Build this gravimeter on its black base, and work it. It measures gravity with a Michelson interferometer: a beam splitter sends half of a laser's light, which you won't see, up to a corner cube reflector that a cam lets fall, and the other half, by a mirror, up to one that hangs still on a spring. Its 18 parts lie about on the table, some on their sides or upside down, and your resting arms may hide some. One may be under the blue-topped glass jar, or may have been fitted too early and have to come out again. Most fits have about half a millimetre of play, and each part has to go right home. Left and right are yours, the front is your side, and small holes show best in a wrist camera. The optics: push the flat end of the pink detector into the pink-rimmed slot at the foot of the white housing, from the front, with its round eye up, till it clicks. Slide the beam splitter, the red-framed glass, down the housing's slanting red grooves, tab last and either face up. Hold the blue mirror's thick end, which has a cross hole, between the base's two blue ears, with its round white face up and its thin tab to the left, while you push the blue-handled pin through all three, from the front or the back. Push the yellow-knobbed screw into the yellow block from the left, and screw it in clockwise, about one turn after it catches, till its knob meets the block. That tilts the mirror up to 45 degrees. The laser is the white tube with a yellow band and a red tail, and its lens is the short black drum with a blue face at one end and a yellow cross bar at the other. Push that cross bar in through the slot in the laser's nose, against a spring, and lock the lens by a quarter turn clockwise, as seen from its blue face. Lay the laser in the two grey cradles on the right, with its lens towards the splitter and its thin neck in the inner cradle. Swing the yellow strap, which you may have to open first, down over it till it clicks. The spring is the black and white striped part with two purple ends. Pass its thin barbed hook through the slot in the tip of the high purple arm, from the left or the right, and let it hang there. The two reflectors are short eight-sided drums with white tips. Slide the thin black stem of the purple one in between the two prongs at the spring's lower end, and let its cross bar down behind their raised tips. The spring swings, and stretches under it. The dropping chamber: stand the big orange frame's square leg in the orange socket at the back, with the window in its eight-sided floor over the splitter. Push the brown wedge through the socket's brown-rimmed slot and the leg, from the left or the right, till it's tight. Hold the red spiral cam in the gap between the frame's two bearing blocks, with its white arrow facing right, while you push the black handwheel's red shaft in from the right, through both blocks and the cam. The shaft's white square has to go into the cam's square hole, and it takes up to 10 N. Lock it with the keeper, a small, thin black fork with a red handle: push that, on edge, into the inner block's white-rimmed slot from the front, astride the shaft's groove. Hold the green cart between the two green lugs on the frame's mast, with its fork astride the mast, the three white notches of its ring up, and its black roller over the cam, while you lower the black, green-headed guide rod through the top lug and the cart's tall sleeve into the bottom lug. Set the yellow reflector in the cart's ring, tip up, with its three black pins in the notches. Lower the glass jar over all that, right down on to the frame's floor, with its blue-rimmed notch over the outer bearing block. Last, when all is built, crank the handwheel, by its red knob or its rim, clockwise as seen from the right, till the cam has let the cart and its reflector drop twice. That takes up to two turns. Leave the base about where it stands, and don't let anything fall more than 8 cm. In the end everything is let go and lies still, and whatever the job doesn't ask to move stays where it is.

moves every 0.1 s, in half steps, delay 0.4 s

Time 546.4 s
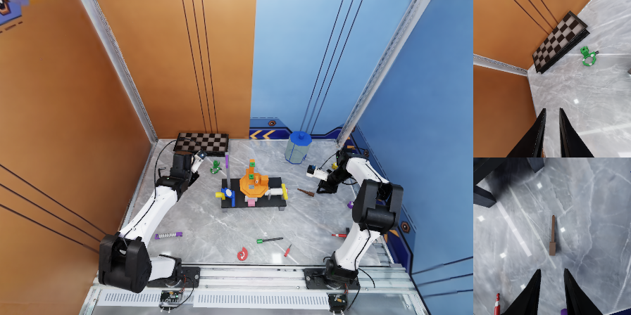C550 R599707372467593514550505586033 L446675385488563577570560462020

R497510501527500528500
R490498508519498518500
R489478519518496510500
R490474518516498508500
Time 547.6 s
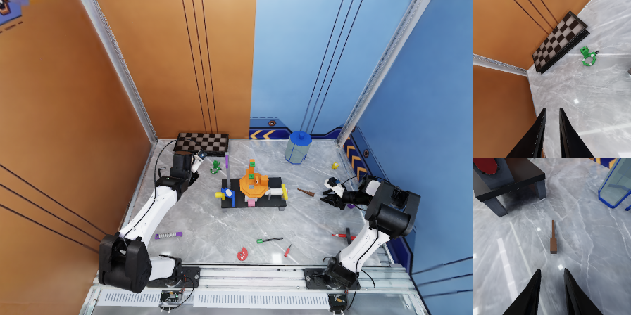C550 R604714367435563541553500585033 L446675385488563577570560462020

R502494501
R502494501
R502494501
R502496501
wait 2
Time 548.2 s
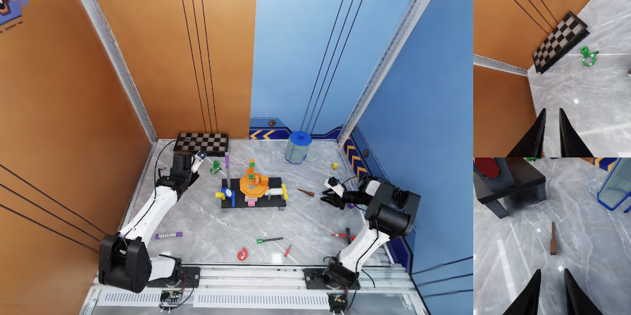C550 R603714367434562542553500585033 L446675385488563577570560462020

hold
hold
R487514515501500498508
R479522527503502499508
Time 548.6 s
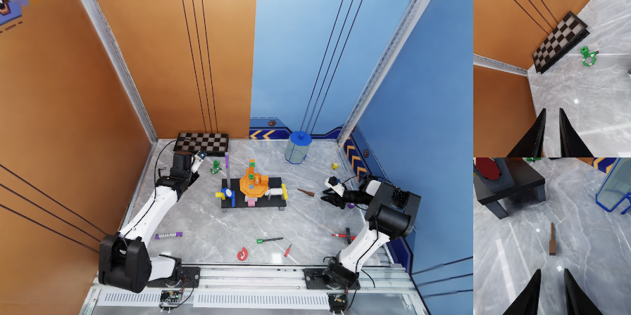C550 R604713368435563543554499584033 L446675385488563577570560462020

R475528534
R474536524
R476538515
R477542509
R482538505
R486536500496500502500
